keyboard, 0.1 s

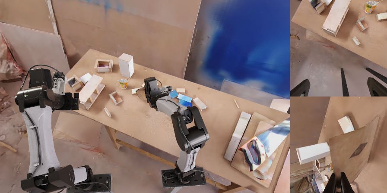R 17 825 614, -11 63 77, 16 77 -61, 9. L -341 634 403, -3 88 48, 100 1 5, 92. Camera 959, -1 83 56, 100 1 0

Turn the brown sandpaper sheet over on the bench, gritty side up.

R> d2 f9 s10 k1 x9
